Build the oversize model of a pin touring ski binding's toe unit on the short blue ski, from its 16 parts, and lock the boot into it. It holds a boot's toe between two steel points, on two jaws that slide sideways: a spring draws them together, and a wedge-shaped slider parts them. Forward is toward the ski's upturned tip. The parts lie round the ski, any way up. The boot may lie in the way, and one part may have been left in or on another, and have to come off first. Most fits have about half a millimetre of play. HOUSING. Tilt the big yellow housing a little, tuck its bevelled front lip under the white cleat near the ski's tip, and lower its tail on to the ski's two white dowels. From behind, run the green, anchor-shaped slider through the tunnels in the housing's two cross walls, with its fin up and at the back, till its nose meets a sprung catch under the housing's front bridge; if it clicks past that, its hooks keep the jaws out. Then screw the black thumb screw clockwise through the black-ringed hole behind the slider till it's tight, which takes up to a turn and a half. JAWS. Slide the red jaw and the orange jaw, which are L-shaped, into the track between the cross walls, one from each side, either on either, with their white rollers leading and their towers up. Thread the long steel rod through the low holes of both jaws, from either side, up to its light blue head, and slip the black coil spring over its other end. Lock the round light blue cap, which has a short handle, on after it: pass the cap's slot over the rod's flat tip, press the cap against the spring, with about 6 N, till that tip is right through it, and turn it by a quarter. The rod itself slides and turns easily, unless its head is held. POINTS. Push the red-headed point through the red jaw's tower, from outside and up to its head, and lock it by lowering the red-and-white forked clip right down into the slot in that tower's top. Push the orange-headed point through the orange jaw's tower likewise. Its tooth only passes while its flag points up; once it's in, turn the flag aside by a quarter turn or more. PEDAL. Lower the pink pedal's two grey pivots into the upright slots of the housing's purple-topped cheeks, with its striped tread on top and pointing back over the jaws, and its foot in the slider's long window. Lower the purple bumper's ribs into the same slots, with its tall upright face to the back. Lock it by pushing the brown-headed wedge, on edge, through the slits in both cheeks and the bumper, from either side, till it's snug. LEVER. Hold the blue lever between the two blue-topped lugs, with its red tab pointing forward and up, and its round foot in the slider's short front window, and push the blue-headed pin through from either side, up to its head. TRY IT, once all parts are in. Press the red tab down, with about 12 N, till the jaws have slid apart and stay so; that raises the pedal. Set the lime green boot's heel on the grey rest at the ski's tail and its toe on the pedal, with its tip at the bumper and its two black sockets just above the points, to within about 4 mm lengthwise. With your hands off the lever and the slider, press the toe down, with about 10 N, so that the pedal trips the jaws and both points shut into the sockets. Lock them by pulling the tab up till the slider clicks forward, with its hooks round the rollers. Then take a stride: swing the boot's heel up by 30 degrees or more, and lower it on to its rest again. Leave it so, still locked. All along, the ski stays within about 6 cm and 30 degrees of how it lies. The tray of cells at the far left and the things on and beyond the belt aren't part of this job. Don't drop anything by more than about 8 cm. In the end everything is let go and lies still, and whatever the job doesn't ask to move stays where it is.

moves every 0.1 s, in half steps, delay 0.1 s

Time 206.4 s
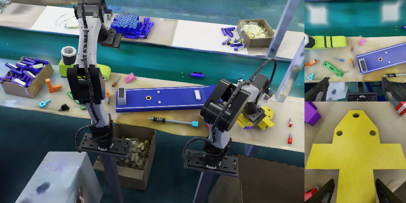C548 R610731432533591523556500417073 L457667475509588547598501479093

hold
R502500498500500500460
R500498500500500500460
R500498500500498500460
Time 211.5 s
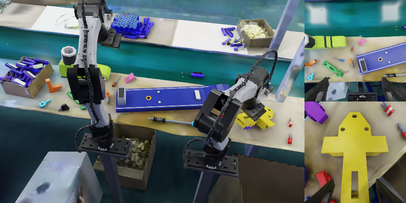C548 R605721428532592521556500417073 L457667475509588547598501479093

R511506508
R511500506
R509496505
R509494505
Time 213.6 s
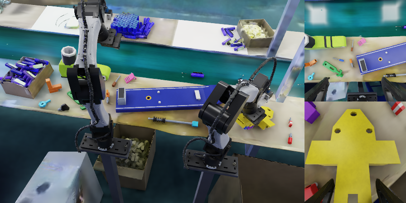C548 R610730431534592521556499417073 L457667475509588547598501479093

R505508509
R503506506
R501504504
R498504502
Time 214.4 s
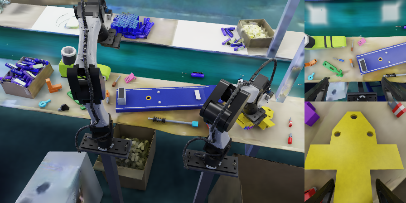C548 R611731431535591522556499417073 L457667475509588547598501479093

hold
R498500500500500502460
R500500500500500500460
R500500500500500500460
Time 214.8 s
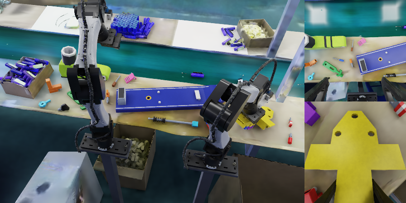C548 R611731432534591523556500417052 L457667475509588547598501479093

R500500498500500500460
R500500498500500500460
R500500498500500500460
hold
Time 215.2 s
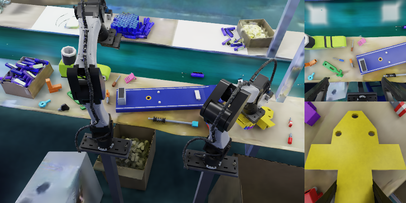C548 R611731432534591523556500417052 L457667475509588547598501479093

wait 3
R500500498500500500523
R500500498500500500523
R500500498500500500520
R500496502
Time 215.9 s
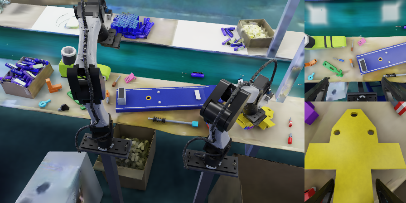C548 R611731431533592522556500417073 L457667475509588547598501479093

R501494504
R501494504
R501494504
R501496504
R501496504
R502496502
R502496502
R502496502
R500496502
R500496502
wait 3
R491472495
R482448489
R475428482
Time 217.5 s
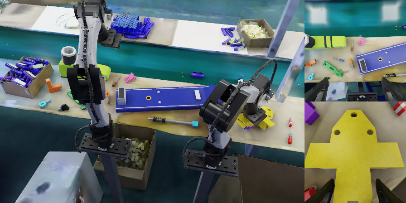C548 R610728431534591524556500417073 L457667475509588547598501479093

R466426477498500500500
R470462476493502505500
R477494479489502508500
R485514482489504508500
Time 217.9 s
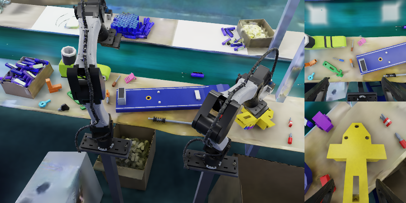C548 R607717430535590526557501418073 L457667475509588547598501479093

R490516487491504505500
R495512493494504503500
R499510494
R501508494
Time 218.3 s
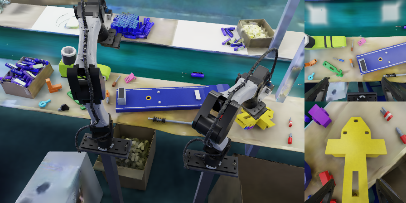C548 R606717429534591524556501417073 L457667475509588547598501479093

R501508496
R500506498
R500504498
hold
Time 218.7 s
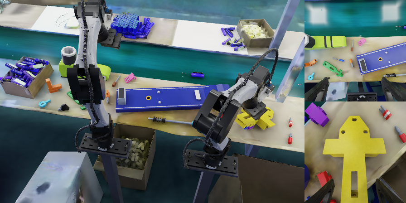C548 R606718428534591523556500417073 L457667475509588547598501479093

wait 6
R502510502498498500500
R505516505498496502500
R507518509
R510516511
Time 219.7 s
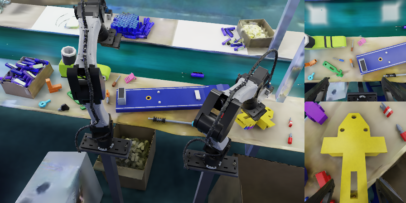C548 R606720428533592521556499417073 L457667475509588547598501479093

R508508511
R508500511
R505498509
R505498507
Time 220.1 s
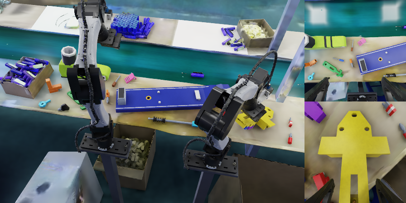C548 R606722429533592521556499417073 L457667475509588547598501479093

R503498508
R503498506
R503498506
R503500504
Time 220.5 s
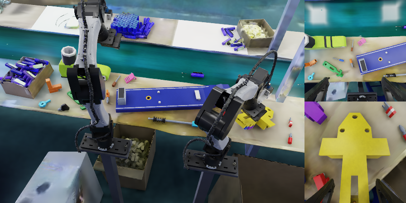C548 R607721429533592522557499418073 L457667475509588547598501479093

hold
hold
hold
hold
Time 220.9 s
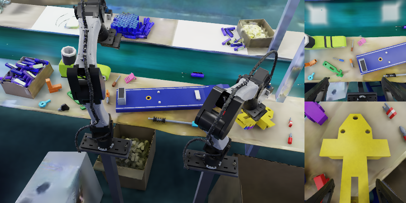C548 R607721429533592522557499418073 L457667475509588547598501479093

hold
R502510502498502498500
R505520505
R509530509
R514534510
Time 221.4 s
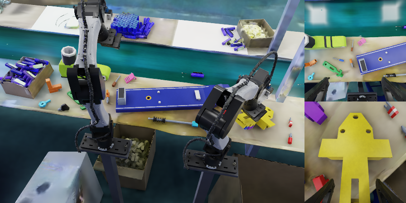C548 R607724430532592521557499418073 L457667475509588547598501479093

R516528512
R518524511
R516518510503502493500
R513514508
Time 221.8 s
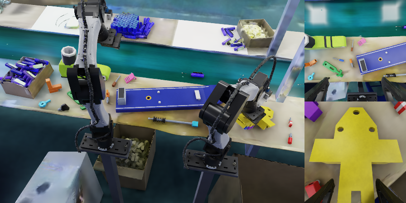C548 R609729431532592521557499418073 L457667475509588547598501479093

R511508506
R511504504
R509502503
R506502499
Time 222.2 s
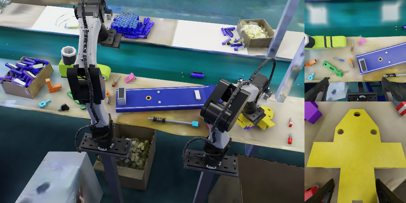C548 R610730432533592523557500418073 L457667475509588547598501479093

R504502497
R503502495
R503502495
R503502495
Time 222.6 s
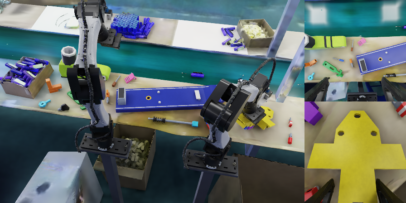C548 R610731432533591523557500418073 L457667475509588547598501479093

R503502495
hold
hold
hold
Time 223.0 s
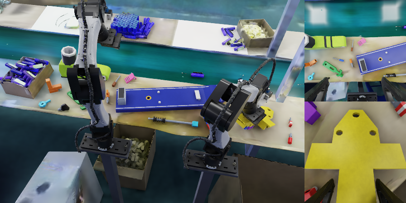C548 R610731432534591522557499418073 L457667475509588547598501479093

R500498500500500500460
R500498500500500500460
R500500502500500500460
R498500502500500502460
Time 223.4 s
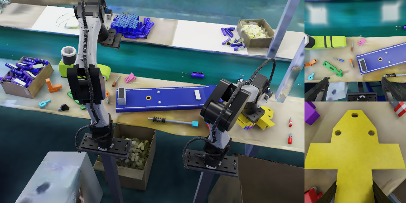C548 R610731432534591522556498417052 L457667475509588547598501479093

R498498502500498502460
R498500502500498502460
hold
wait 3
R498498502500500500523
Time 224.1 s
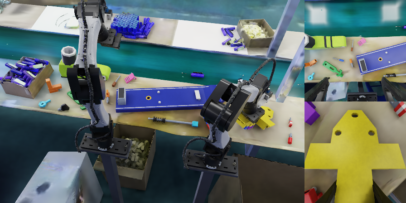C548 R610731432534591522556498417052 L457667475509588547598501479093

R500498500500500500523
R500498500500500500520
R500496502
R500496502
